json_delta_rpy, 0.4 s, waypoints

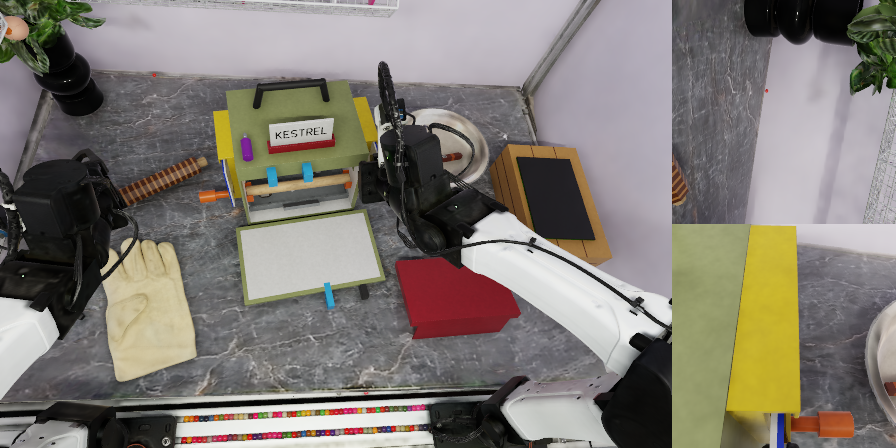R 404 -115 184, 81 13 -57, 17 -99 0, 5. L 365 317 203, 88 28 -38, 36 14 92, 41. Camera 12 22 734, 44 -10 -89, -5 -99 9

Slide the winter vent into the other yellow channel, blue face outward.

{"right": {"position": {"x": 1.7, "y": 0.2, "z": -0.6}, "rotation": {"roll": -0.1, "pitch": 0.1, "yaw": 0.0}, "grip": 0.03}, "left": {"position": {"x": 0.4, "y": -0.6, "z": -0.9}, "rotation": {"roll": 0.2, "pitch": -0.2, "yaw": -0.8}, "grip": 0.44}}
